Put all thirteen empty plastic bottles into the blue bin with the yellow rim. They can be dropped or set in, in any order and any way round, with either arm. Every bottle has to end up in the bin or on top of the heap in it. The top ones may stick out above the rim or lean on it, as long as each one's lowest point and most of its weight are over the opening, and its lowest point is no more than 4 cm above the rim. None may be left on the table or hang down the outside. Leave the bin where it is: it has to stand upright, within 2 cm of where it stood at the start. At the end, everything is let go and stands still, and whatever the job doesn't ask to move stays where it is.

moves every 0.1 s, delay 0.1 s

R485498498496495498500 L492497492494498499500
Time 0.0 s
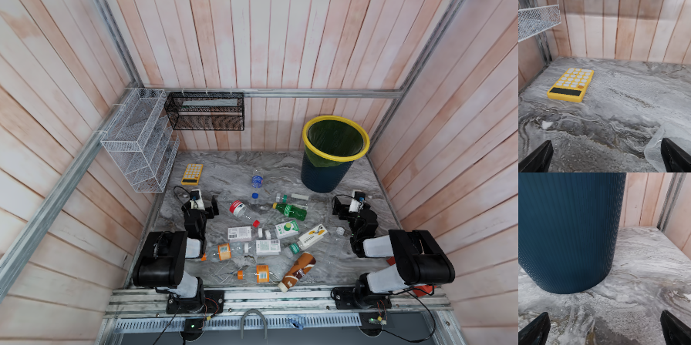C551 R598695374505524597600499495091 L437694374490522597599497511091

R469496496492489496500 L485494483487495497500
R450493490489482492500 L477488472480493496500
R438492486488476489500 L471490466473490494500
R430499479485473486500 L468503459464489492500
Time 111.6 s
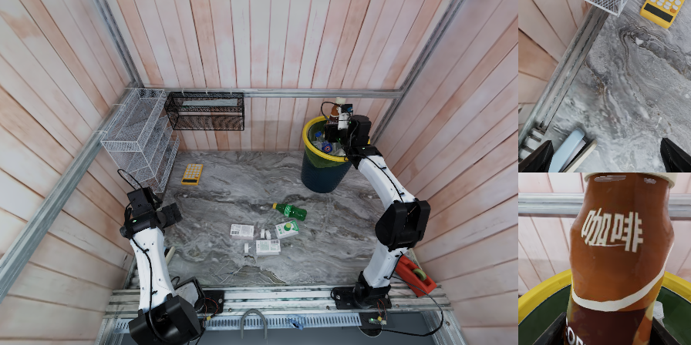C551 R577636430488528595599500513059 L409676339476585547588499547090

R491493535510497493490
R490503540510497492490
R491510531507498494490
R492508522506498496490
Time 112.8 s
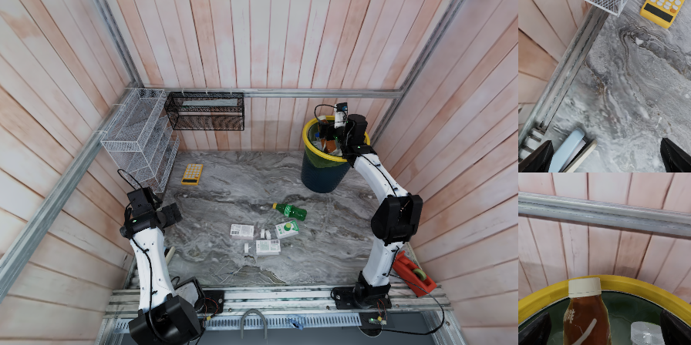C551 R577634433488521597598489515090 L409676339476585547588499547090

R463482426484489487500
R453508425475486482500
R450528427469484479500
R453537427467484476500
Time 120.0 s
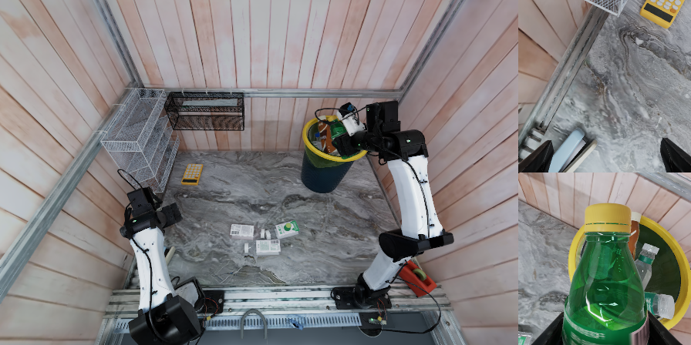C551 R573618390483563576590478538061 L409676339476585547588499547090

R543471574534519517490
R543476576538517518490
R543466574544516518490
R538463568546514517490
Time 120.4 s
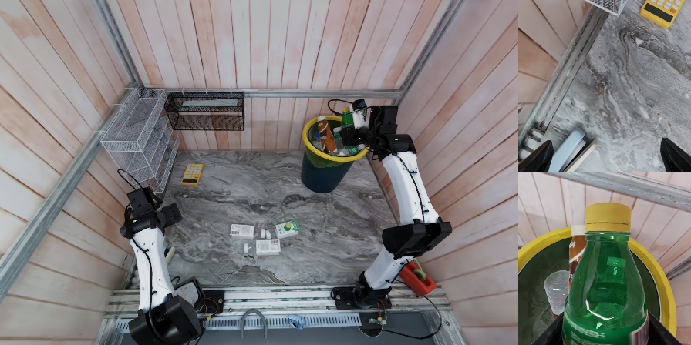C551 R587627411493549587597484517061 L409676339476585547588499547090

R535467561544513516490
R526480542534509511490
R519490523526507507490
R511485508520505505490
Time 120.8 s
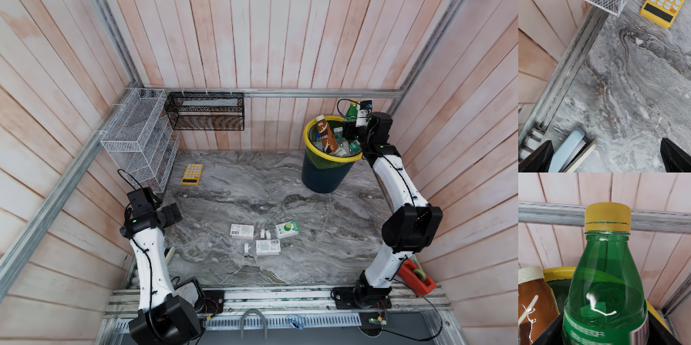C551 R596632428498526597600493504061 L409676339476585547588499547090

R505474502519503503490
R505475498514503503490
R505475496512503503490
R505476496509503503490
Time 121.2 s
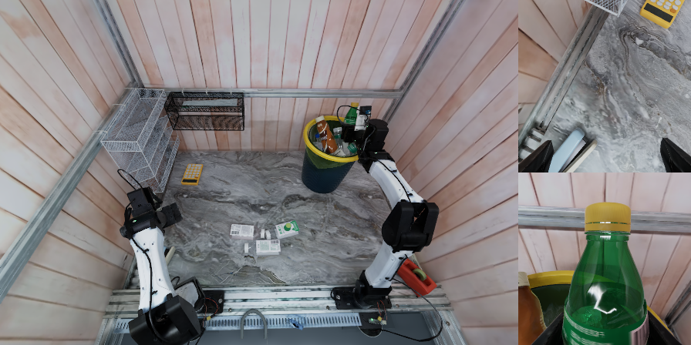C551 R597634431499517599600494502061 L409676339476585547588499547090

R504476495509503502490
R504476495508503502490
R504476495508503502490
R504476495507502502490
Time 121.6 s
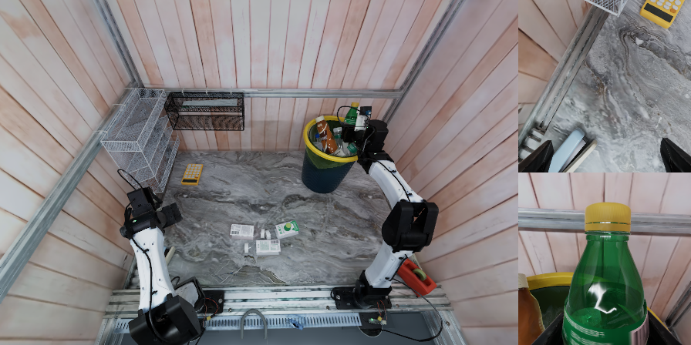C551 R597634431499515599600495502061 L409676339476585547588499547090

R503477495507502501490
R502479495506501501490
R501481495506500500490
R500487497504500500490
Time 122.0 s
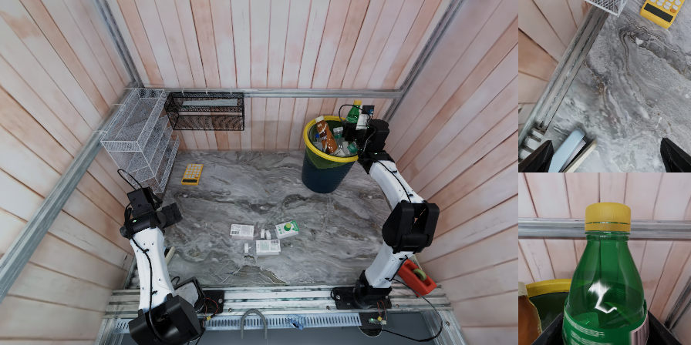C551 R598631430501511599600496499061 L409676339476585547588499547090

R500495499
R500503501
R500506502
R500506502
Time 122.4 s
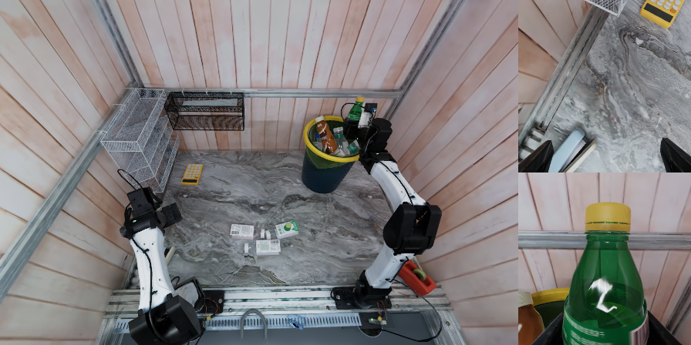C551 R598627429501508600600496499061 L409676339476585547588499547090

R500506502
R500505502
R500505502
R500505502
R500505501
R500505501
R495501504499498493490
R490498507500497486490
R487497509500497482490
R487496511501497481490
R487497508501497486531
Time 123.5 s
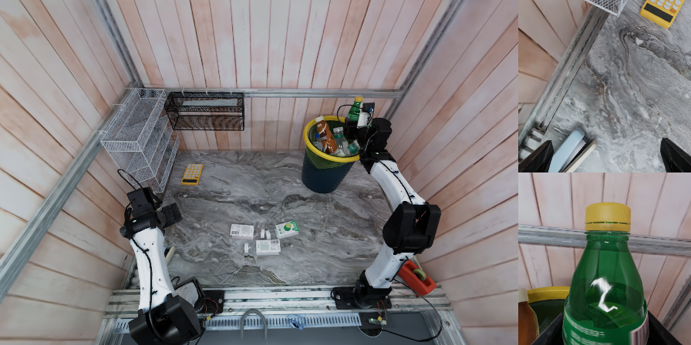C551 R598627430501507600599487500061 L409676339476585547588499547090

R489497505500497491531
R491495502500498494527
R493494501501498496500
R493489494500498497500
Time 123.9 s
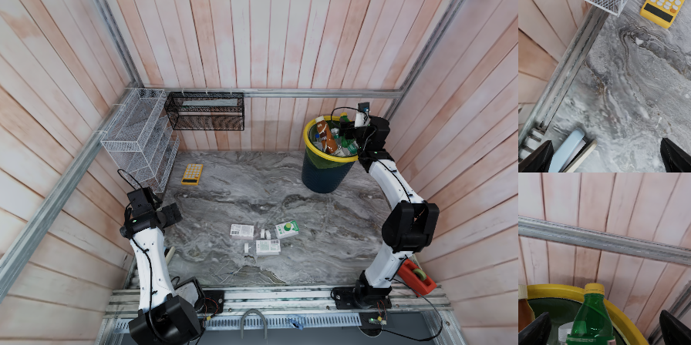C551 R596627431500507600598479501090 L409676339476585547588499547090

R493484487
R493472469
R494459451
R484463437497495494500
